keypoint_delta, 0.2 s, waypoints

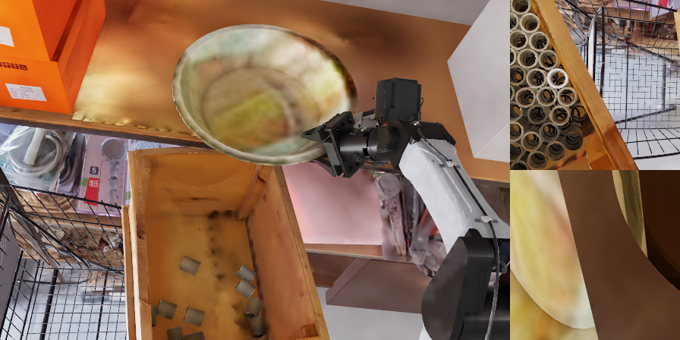R 216 660 499, -56 71 42, 50 70 -51, 46. L -358 530 235, -1 90 43, 100 -2 6, 92. Camera 720, 14 83 54, 99 -16 0

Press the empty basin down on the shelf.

R509500499511506508512504506 L500500500500500500500500500
